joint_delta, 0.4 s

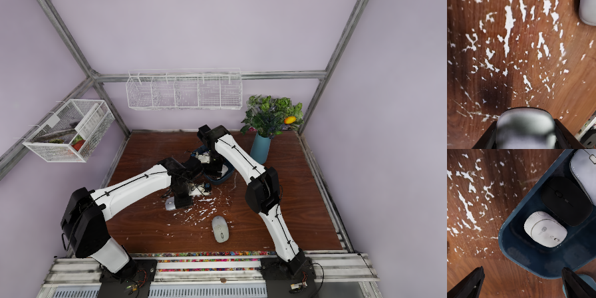R joints 36 134 136 -88 0 -45, 377 -28 128, 5 4 -100, 99 -16 5, 82. L joints -41 100 78 -70 -2 36, 237 104 98, -1 3 -100, -98 -22 0, 55. Camera -46 -59 798, 63 0 -78, -1 -100 0

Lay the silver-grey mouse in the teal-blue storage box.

R520427441489499762501 L403535567448471610481
